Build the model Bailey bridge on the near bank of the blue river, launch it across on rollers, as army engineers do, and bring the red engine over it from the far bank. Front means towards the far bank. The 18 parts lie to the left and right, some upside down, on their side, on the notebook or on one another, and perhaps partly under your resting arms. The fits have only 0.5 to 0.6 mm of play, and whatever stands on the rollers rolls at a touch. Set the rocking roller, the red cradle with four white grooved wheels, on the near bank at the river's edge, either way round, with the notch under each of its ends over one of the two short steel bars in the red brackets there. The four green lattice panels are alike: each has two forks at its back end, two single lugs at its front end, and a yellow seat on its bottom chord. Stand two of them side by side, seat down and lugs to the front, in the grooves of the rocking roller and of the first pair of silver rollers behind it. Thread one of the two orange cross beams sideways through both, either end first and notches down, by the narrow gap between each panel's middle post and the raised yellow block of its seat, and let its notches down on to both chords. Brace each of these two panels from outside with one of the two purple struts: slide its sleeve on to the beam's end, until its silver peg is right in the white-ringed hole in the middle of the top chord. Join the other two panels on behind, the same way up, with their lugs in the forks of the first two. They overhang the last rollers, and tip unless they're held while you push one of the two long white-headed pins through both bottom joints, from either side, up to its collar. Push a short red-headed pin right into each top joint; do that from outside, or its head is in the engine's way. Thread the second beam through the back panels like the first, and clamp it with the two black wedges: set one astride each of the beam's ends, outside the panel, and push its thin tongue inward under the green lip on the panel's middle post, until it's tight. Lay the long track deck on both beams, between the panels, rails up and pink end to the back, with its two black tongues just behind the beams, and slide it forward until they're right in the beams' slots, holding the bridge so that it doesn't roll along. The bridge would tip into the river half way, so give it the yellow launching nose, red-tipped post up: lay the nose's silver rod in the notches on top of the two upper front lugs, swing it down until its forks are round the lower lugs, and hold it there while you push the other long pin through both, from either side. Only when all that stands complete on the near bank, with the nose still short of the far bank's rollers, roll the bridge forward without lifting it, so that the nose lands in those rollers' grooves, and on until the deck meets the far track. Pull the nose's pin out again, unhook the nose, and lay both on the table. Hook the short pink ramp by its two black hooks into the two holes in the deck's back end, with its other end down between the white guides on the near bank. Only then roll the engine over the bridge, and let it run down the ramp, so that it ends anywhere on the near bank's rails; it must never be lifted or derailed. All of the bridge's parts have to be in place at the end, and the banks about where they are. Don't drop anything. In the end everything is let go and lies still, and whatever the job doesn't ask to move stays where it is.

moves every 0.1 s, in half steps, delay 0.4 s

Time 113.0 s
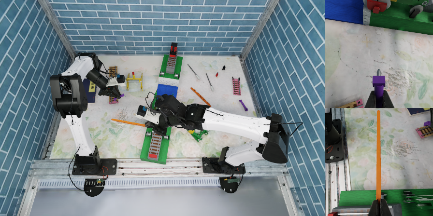C560 R489674327431571513519501598005 L451694374563574478487482403009

R587490493497492497495 L551466479514498458492
R588492492497490497495 L559468486517496459492
R583496491496490498495 L556470488515494463492
R582496487496490498495 L560472490514496467492
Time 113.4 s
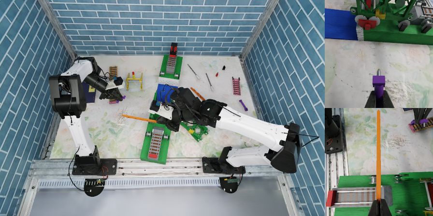C560 R501670330431571513519500598005 L455693369575562477481486403009

R583496486497488500495 L560472493513494470492
R575496485497488500495 L553472494509494474492
R576494487498488501495 L547472493507494478492
R576490487498486504495 L541472496504494480492
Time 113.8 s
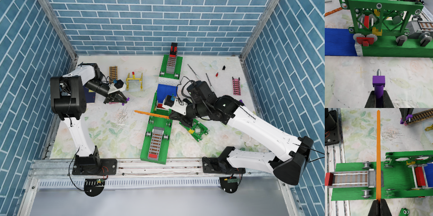C560 R514667333432572514520501598005 L462693367584551480481493402009

R563486487500486506495 L533474492501496483492
R562484489502486506495 L525474492499496487492
R563490487502484506495 L518476490496496490492
R546494486500486506495 L512476489498496491492
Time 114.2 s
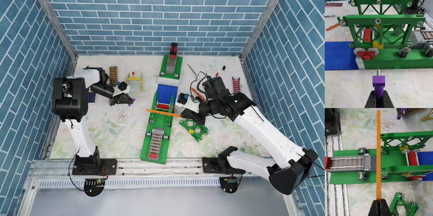C560 R527667335433573513521502598005 L469692366588544482481499402009

R546498486500486506495 L512476489498498491492
R549500486501484507495 L509476489499498493492
R565504499501488507495 L508478491499498493492
R569510503504488507495 L508478491499498493492
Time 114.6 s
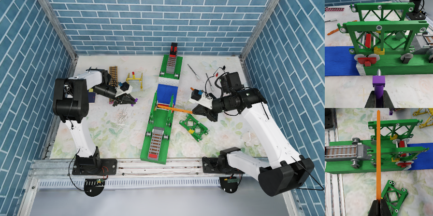C560 R540666339433573515523501597005 L472692365589541483481500402009

R539506490502484509495 L508478491499498493492
R533512492504484507495 L506480492498498494492
R537516500505486506495 L503486495
R541522507505492506495 L502494496
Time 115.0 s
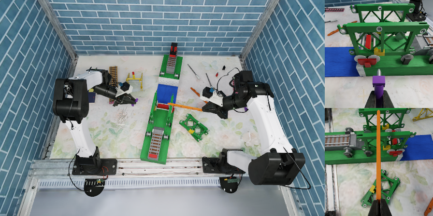C560 R551668343433573515522500597005 L472692365590541483481500402009

R539536511505494506495
R529548509505494503495
R522552507504494505495
R505568503500496506495
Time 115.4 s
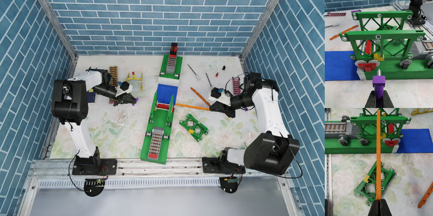C560 R560672346432572514519499598005 L473689365591539484482502402009

R494570500500498506495
R488558495498498507495
R482548495500500506495
R479540494498500507495
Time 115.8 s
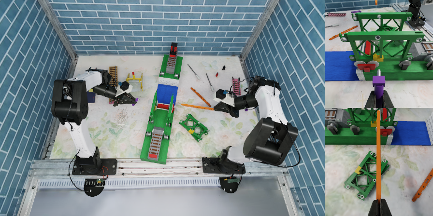C560 R566679350432572515517496598005 L473689364591538484482500402009

R474536488495500507495
R470528487494502508495
R468520488491502508495
R471514485489504509495
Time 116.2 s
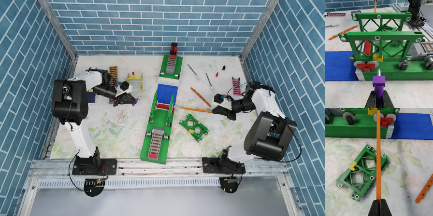C560 R567689351432572515517495598005 L473689364591538484482500402009

R471506485491504508495
R470504484489504509495
R467502481489504509495
R470498481491504511495
